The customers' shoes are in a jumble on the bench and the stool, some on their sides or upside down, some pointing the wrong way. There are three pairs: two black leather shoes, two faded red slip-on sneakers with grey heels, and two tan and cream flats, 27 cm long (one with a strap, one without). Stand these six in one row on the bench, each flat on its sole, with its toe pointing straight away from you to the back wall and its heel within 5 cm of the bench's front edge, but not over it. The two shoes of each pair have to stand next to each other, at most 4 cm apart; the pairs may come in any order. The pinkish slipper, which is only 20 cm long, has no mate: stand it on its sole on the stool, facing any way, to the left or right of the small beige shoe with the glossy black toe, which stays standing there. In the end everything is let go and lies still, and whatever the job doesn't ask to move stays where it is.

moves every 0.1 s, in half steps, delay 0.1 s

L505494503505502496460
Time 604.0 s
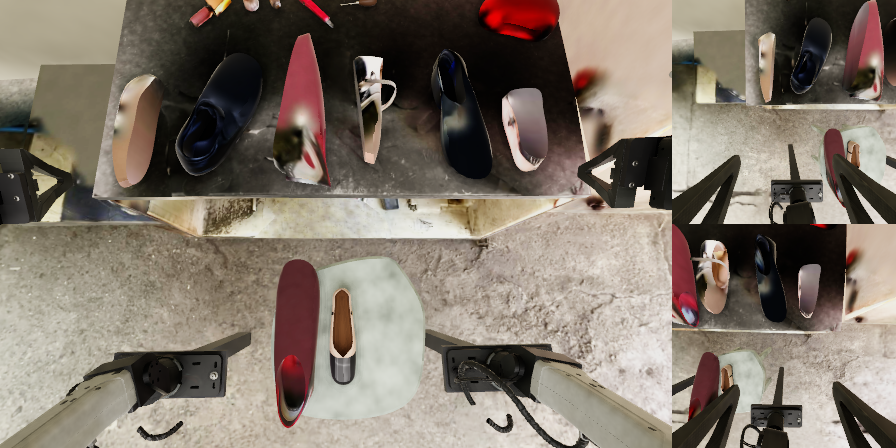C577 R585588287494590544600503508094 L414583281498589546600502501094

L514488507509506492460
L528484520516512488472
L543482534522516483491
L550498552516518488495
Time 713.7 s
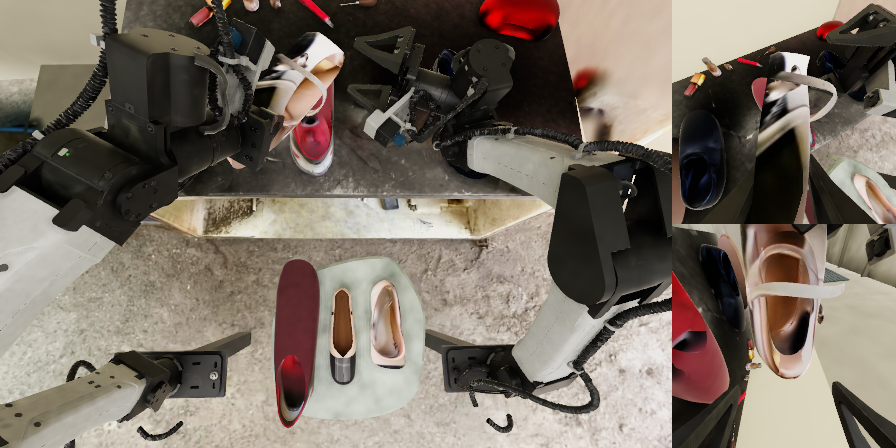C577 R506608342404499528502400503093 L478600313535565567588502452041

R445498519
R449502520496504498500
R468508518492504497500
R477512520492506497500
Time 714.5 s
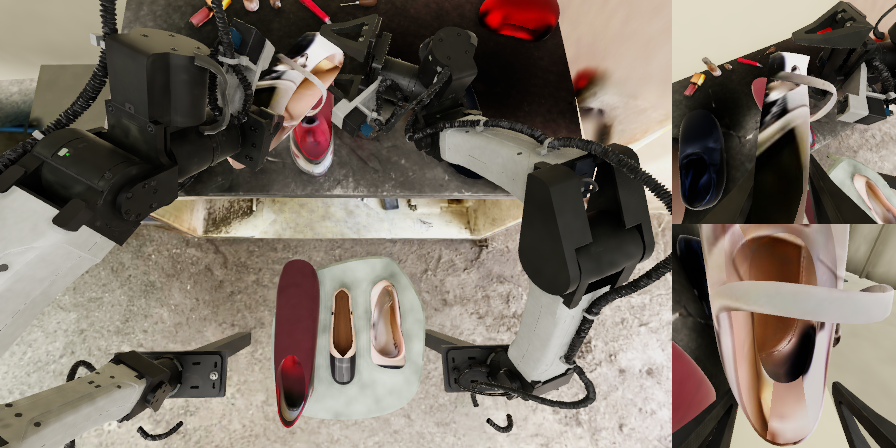C577 R493606345404497528504400502093 L478600313535565567588502452041

R486514512
R488512513
R485510513
R484508512
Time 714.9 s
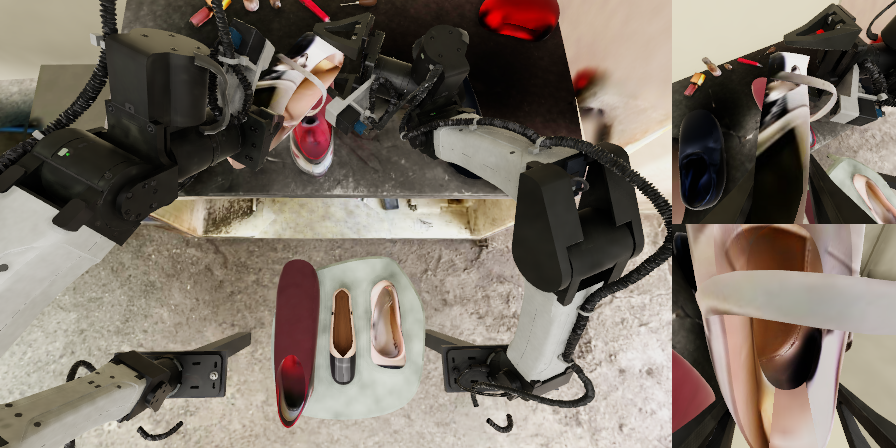C577 R491606346404497528503400502093 L478600313535565567588502452041

R489510509
R495512507
R500512506
R500512506
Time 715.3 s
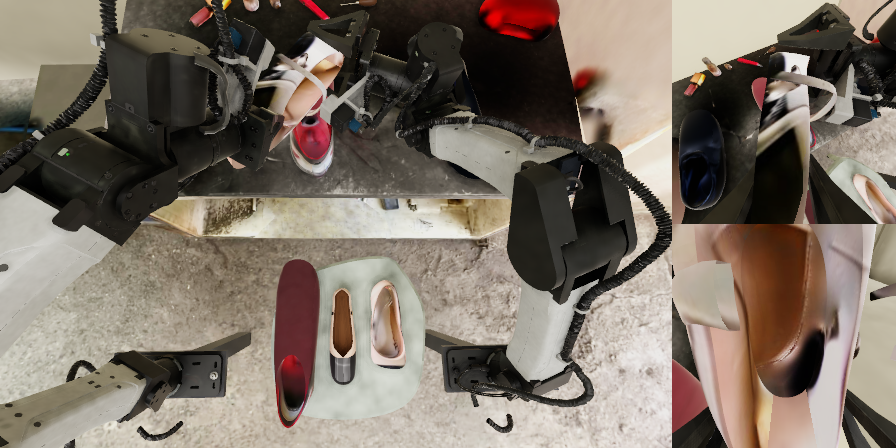C577 R490606347404497528504400503093 L478600313535565567588502452041

R500512506496502495460
R500512506496500495460
R500506503499500496466
R498502501500500497472 L499504498
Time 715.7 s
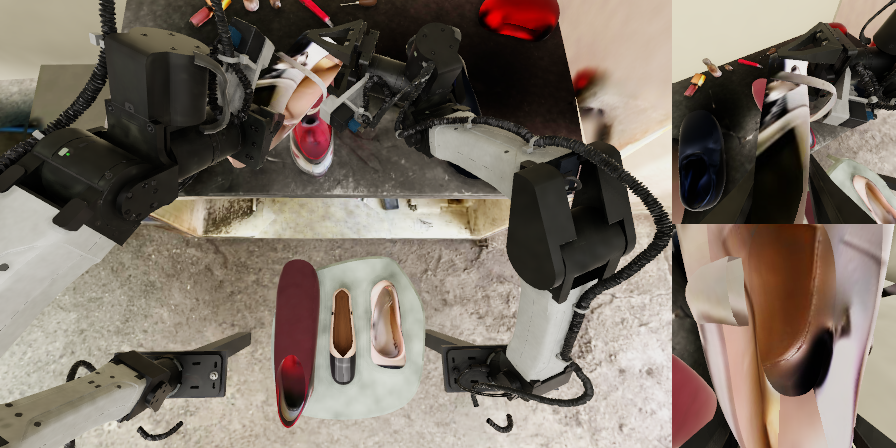C577 R490607347404499529502400504069 L479599313536565567588501452041

R500502500502500499472 L499504498
R501502502500500500472 L499504498
L499504498
L499504498
L499504498
L499504498
L499504498
L499504498
L499504498
hold
L499502498
L499502498
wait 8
L500502497498502501522
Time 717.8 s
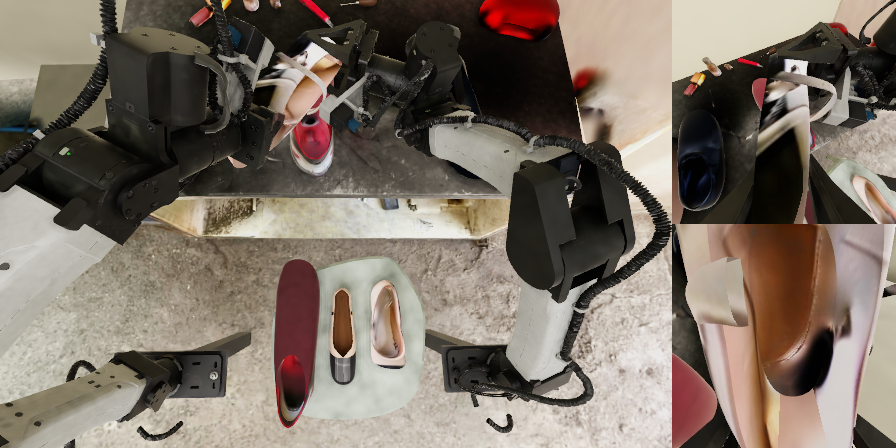C577 R490607348404499529502400504069 L478599313536565567588501453041

L500502497498502501522
L500500497500500500518
R500486497
R500480497 L501496502499496496500
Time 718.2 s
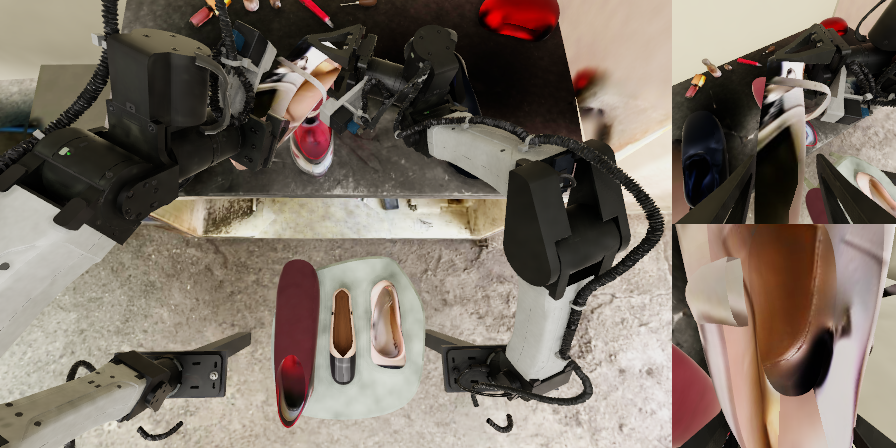C577 R490610348404501529501400505069 L478600313535566566587504450061

R500480497 L501496502499496496500
R500480497 L498482494499496496500
R500480497 L495470485499496496500
R500482497 L489444472
R500482497 L483424459
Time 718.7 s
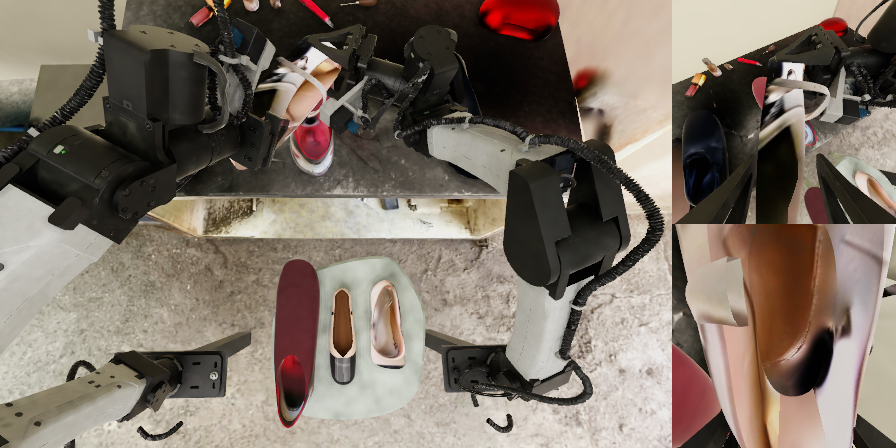C577 R490610348404501529501400505069 L478599312535567566587503451061

R500482497 L486422459502498493500
R500482497 L491426463504500489500
R500482497 L500468479501496486500
R500482497 L509504492495492485500
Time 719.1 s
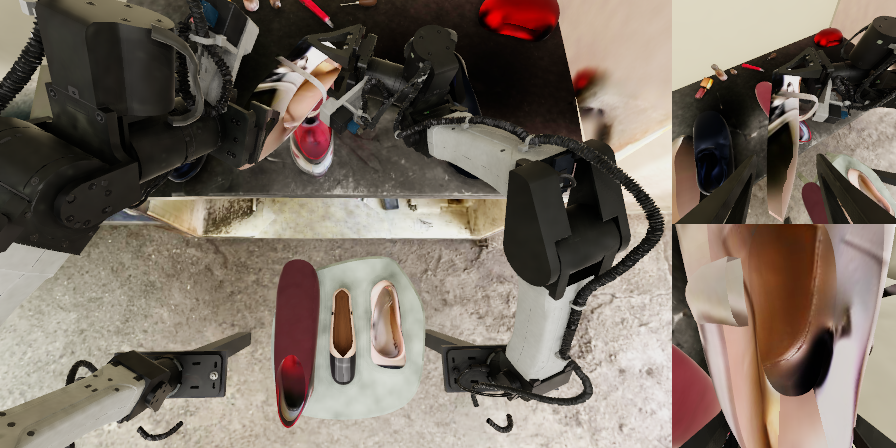C577 R490610348404501529501400505069 L476589309536565567588502452061

R512488495498498501490 L491514484483488486500
R523492496493498501490 L471516470473486487500
R550502494479494500490 L437506446457492487500
R575516488465492499490 L409488428447496485500
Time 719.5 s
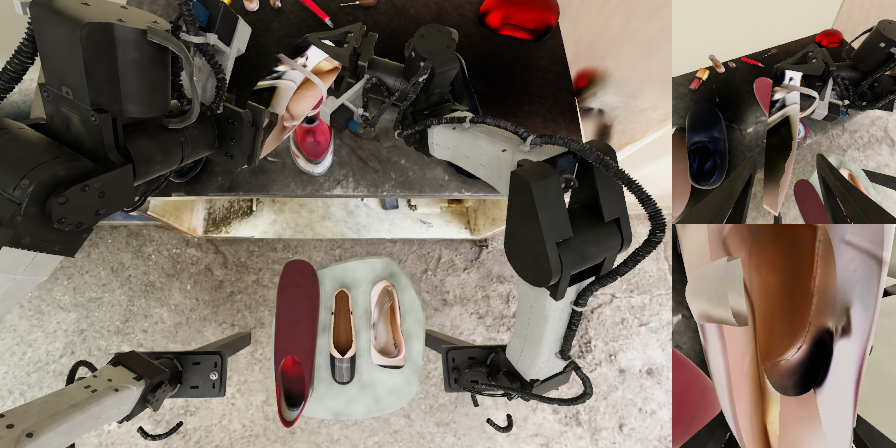C577 R490609348404500529502400507069 L475590307535568564590494456061

R606538485446492496490 L384466415447498482533
R623556481432490495490 L380468398449504481533
R625564471424492497490 L374480385460502484517
R622566463419492498490 L374484379471498488500
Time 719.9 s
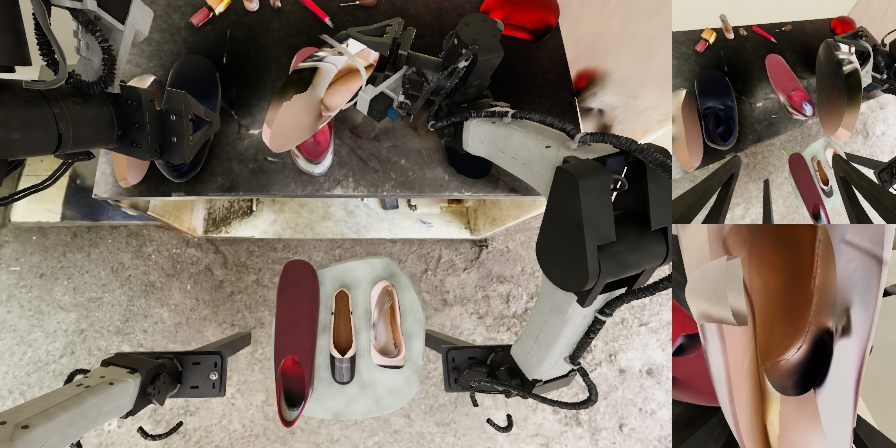C577 R507610349405505530503403526069 L453584302536578552592479468093

R617566455416496501490 L378486386486490499500
R614564452415500502490 L385484401498482510500
R613564447413504504490 L402496421497480521500
R610564444413508506490 L411512437489476530500
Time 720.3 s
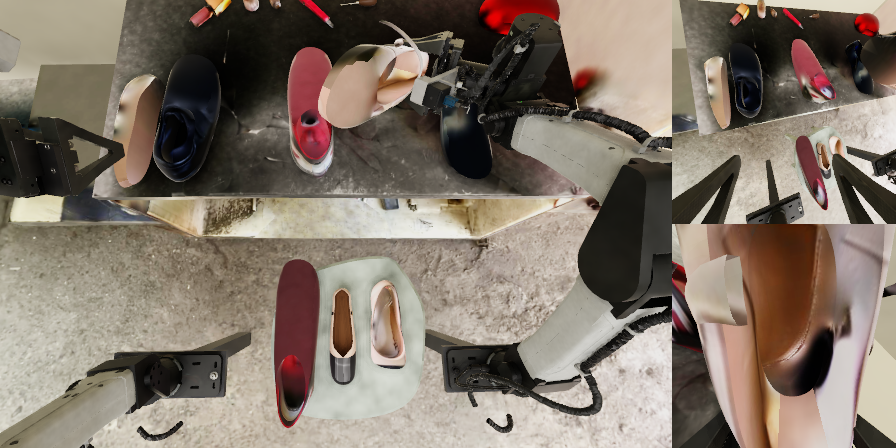C577 R528615347406515532505417556069 L430580289528580553596479482093

R608566441410512509490 L424528452480476535500
R604566437410514512490 L428532462478474535500
R598564433408516513490 L441524469481478530500
R593558433410520515490 L452518472484482524500
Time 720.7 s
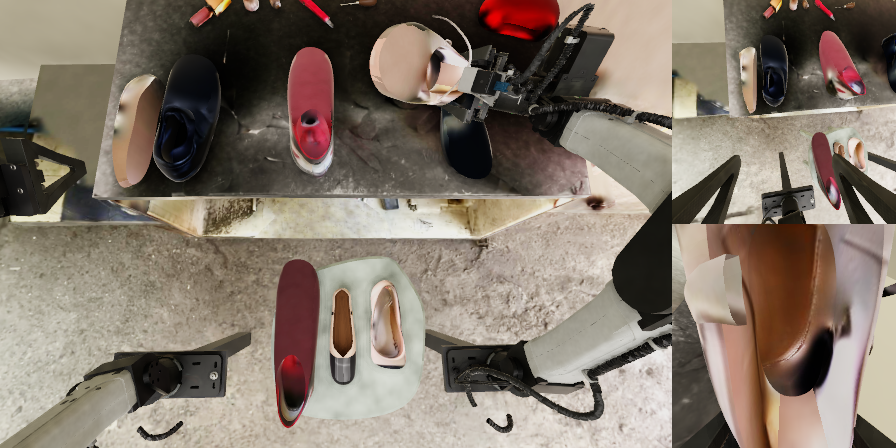C577 R547621343411527537516442580069 L420582284510585551600493493093

R587548435412522515490 L468514478487486516500
R585536442417526511490 L479510481491490511500
R580532446419532507490 L485508486492494507500
R578538446416536504490 L491506487494494502500
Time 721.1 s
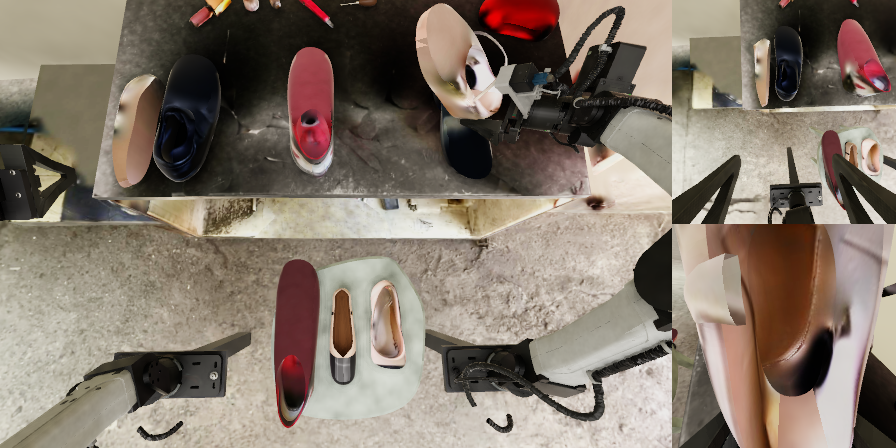C577 R564628337417539539532477592069 L416583283501588548600500498093

R569544445413540501490 L492506488494496502500
R565544449416544498490 L494506490494496502500
R562544452418550494490 L494506490496496501500
R560546453421554491490 L496504493
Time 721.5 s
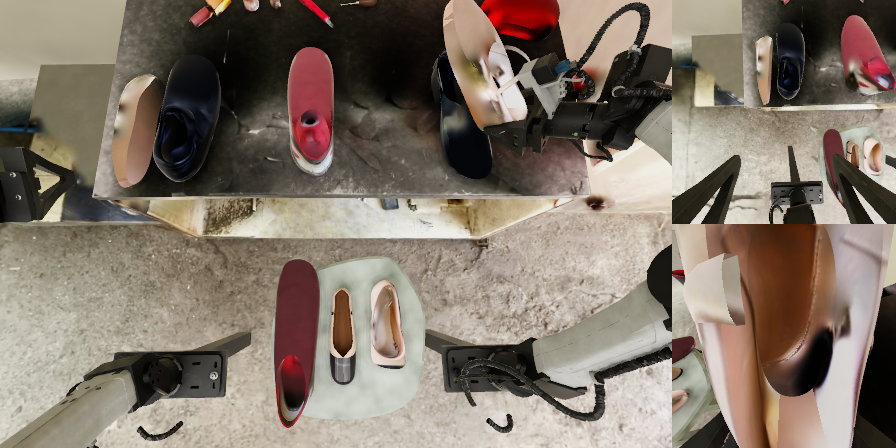C577 R576633332428557540553507584069 L415583282500588547600501499093

R561542458424558486490 L499502496
R564536461429560482490
R568528462434564478490
R568526460437566476490
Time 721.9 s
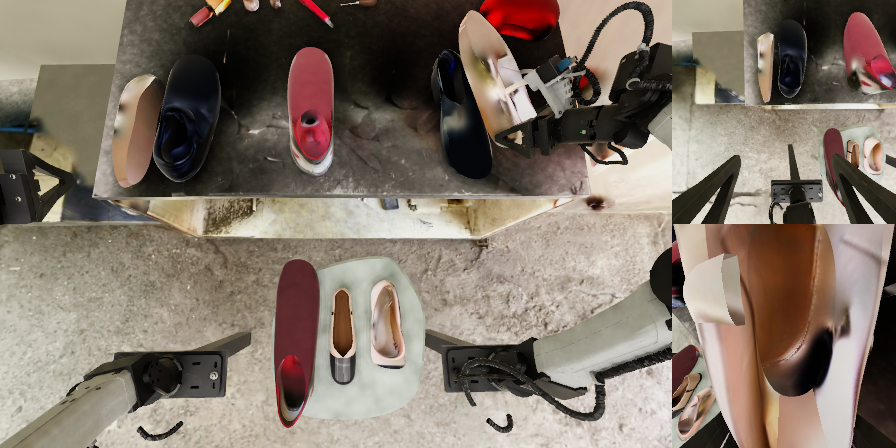C577 R586639329447577536577525558069 L415584282499589546600501500093

R571524454441568472490
R572524451446568468490
R566526448454562466490
R562528449462556462490
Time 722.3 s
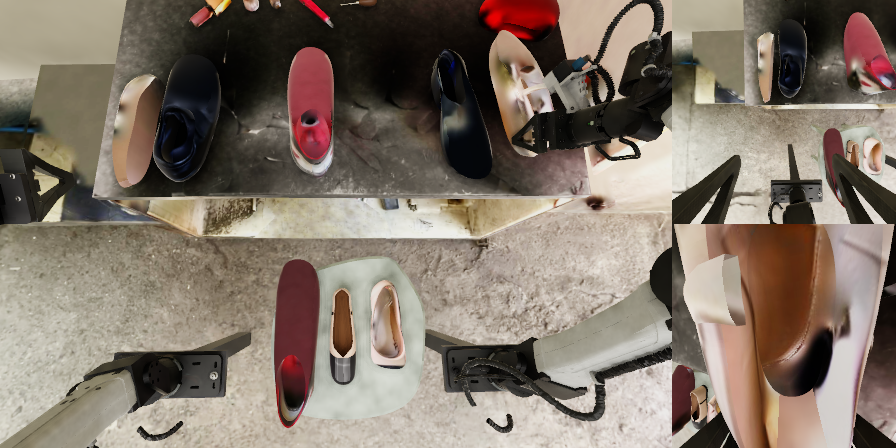C577 R597641325473592529595521521069 L415584282499589546600501500093

R544538456471540470490
R528550462479526476490
R511556467485512486490
R502556477489502494490
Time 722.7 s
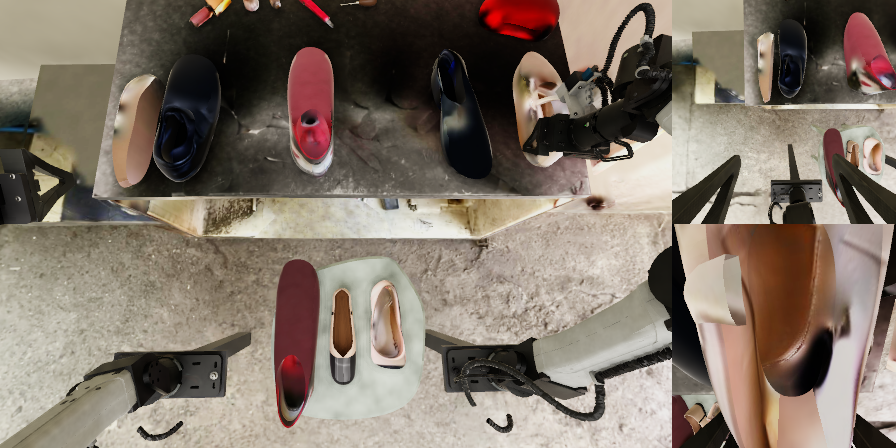C577 R605646321493597522600508497069 L415584282499589546600501500093

R499538490495498497490
R497526497
R493526492497494500490
R492526488494494500490
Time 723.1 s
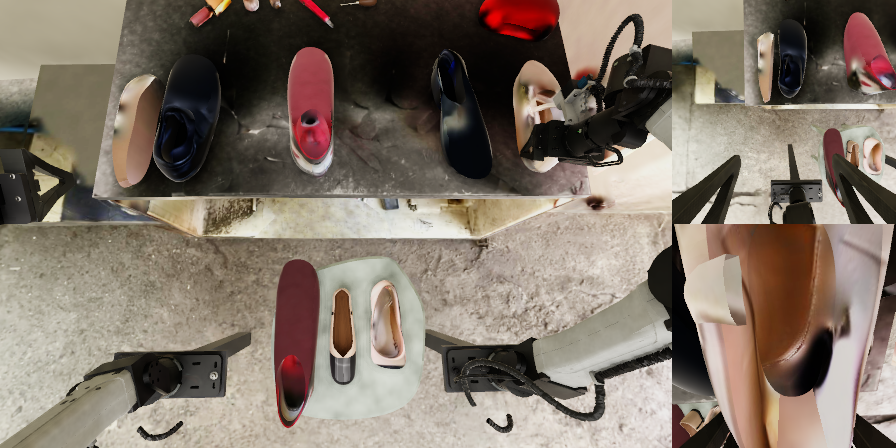C577 R606648321496598522600506494069 L415584282499589546600501500093

R493526485493494501490
R491524487493492501490
R492520488493492501490
R495516491494494500490
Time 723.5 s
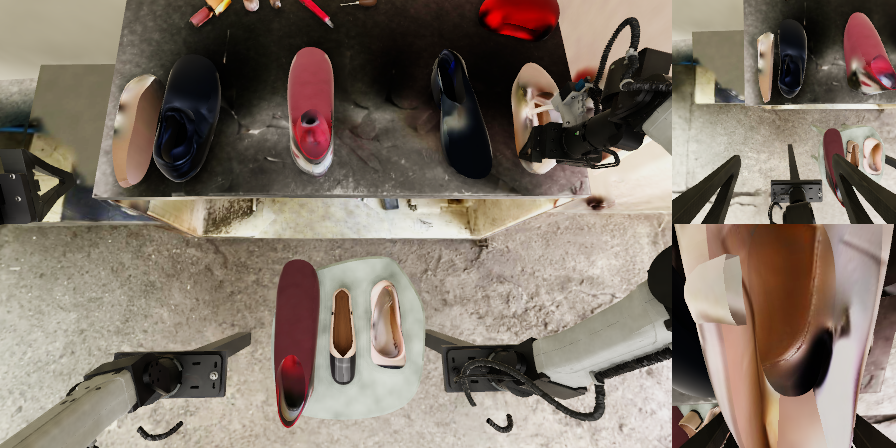C577 R605649320496598521600506494069 L415584282499589546600501500093

R498514494497494500490
R498512494
R499510496
R500504500
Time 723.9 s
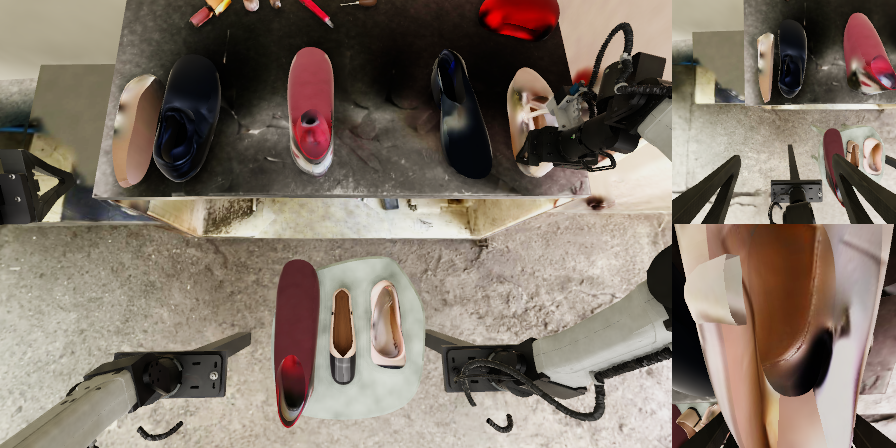C577 R604651319495598519600506496069 L415583281499589546600501500093

hold
hold
hold
hold
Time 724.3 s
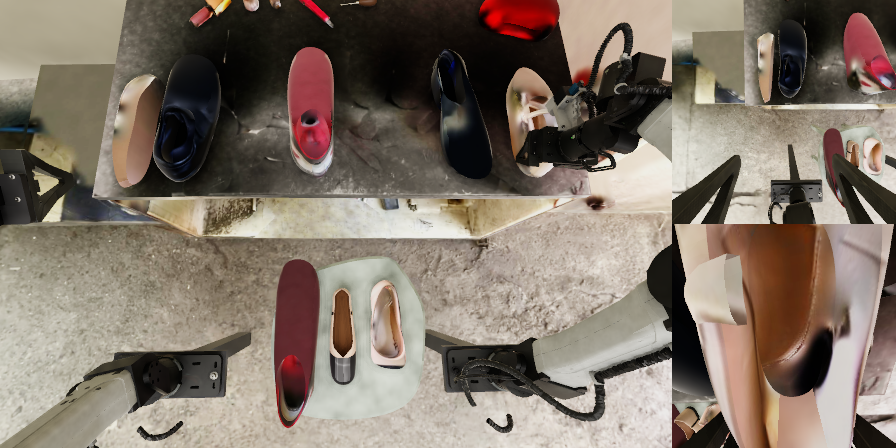C577 R604651319495598519600506497069 L415584281499589546600501500093

hold
R500520500
R500536497497498500490
R499546496
R499548496
R499534498
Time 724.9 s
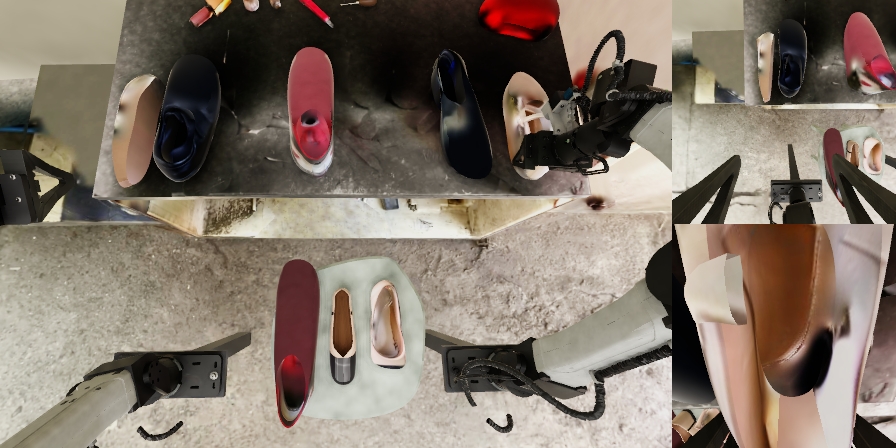C577 R604655319495598519600506498069 L415584281499589546600501500093

R501518502
R501510502
R499510498
R500510497
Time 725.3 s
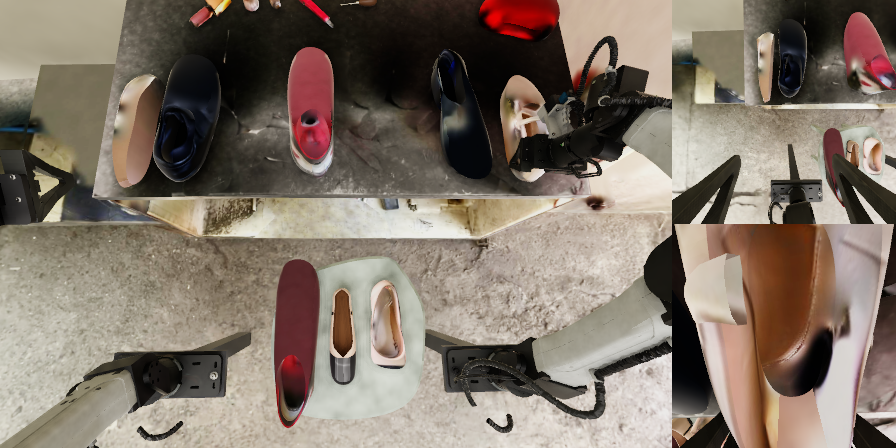C577 R604657319495598519600505498069 L415584281499589546600501500093

R499510496496500498518
R499508496496500498518
R499506496497500500516
R499506493
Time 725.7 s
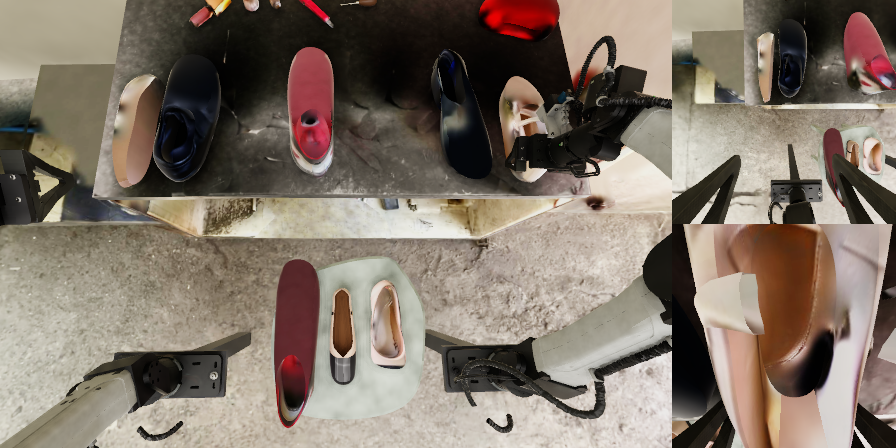C577 R604657320496598520600505498085 L415584281499589546600501500093

R501506492
R501506492
R499490490
R499470490
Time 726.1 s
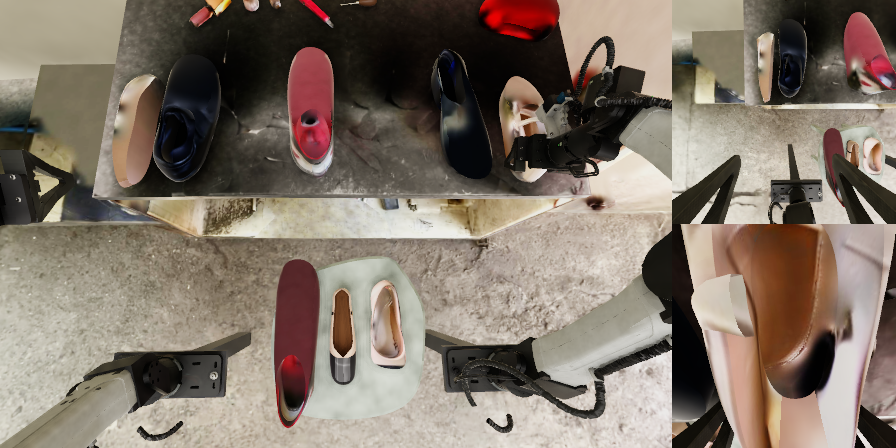C577 R604658320496598520600505498086 L415584281499589546600501500093

R500438487
R501406486
R497378500504496502500
R494360511510492505500
